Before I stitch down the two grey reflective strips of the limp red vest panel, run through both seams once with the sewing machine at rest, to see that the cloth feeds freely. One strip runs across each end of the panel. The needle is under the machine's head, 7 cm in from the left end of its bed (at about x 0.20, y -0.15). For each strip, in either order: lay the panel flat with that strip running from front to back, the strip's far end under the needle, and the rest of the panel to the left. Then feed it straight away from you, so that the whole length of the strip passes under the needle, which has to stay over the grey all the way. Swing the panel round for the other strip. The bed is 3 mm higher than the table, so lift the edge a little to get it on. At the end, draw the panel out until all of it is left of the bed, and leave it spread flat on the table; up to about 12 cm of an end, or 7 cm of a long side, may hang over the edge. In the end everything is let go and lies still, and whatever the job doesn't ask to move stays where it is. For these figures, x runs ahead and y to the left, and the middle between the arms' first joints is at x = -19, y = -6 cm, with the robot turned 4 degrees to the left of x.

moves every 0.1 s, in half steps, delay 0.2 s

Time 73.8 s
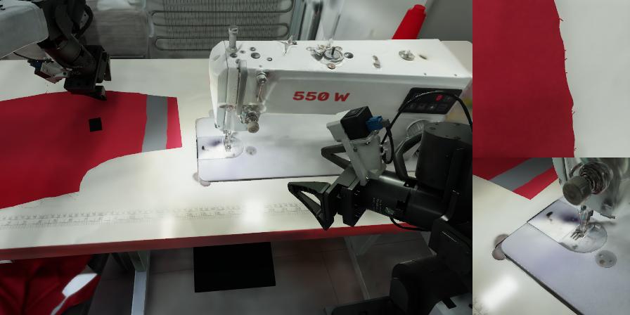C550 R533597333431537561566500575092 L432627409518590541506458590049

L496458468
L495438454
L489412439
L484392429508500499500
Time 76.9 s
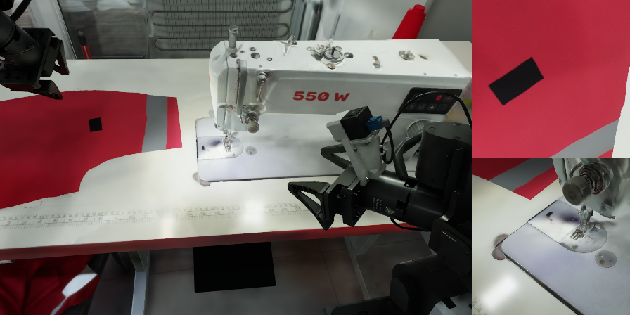C550 R533597333431537561566500575092 L425601379518590541507458590049

done
